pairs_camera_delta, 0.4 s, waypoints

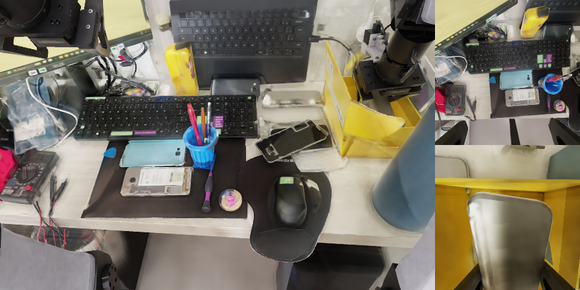R 328 -97 627, 13 41 90, 99 -11 -9, 58. L -207 -138 427, 10 20 97, 99 2 -11, 92. Camera 530, -5 -64 -77

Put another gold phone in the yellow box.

R: position x=+1 y=+29 z=+27 rotation rx=-5.9 ry=+0.7 rz=+0.7 grip=-11 | L: position x=+0 y=+0 z=+0 grip=+1
